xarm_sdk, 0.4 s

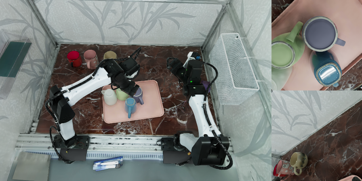R 373 -247 281, 87 30 -39, -8 -70 -71, 77. L 259 -6 199, 18 -19 -97, -55 -84 6, 94. Camera -163 -46 989, 46 -1 -89, 2 -100 2
right.set_servo_cartesian([372.6, -246.9, 281.0, -118.6, -35.9, -53.2])
right.set_gripper_position(679)
left.set_servo_cartesian([259.3, -5.6, 199.2, 176.4, -14.6, -32.3])
left.set_gripper_position(830)

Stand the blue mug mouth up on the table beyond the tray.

right.set_servo_cartesian([372.6, -246.9, 281.0, -118.6, -35.8, -53.2])
right.set_gripper_position(670)
left.set_servo_cartesian([212.3, -8.9, 188.1, 179.9, -7.9, -34.8])
left.set_gripper_position(850)
